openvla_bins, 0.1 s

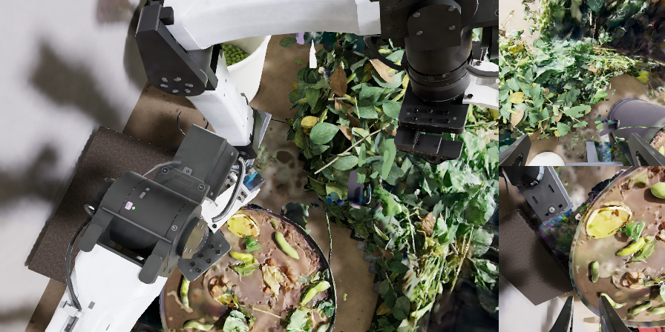R -75 100 569, 2 23 97, 64 74 -19, 26. L 242 -53 499, 43 39 81, -36 90 -25, 95. Camera 962, -1 -27 -96

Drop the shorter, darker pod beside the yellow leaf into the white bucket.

127 128 128 127 128 128 69 128 128 128 128 128 128 255
